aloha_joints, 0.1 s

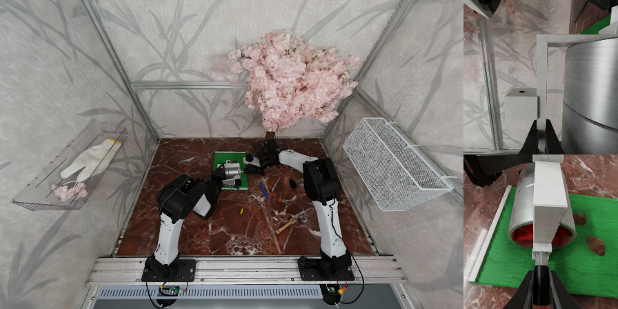R joints 18 136 100 -32 -51 -67, 445 -24 57, -2 82 -58, 100 6 6, 15. L joints -30 124 36 86 -17 90, 432 106 114, 97 -23 0, 0 0 -100, 8. Camera -54 58 797, 64 0 -77, -1 -100 0
[-0.516, 2.157, 0.635, 1.508, -0.293, 1.565, 0.08, 0.308, 2.372, 1.746, -0.564, -0.896, -1.176, 0.16]

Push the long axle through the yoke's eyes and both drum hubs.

[-0.514, 2.157, 0.635, 1.510, -0.290, 1.562, 0.00, 0.325, 2.246, 1.461, -0.159, -0.824, -1.205, 0.00]
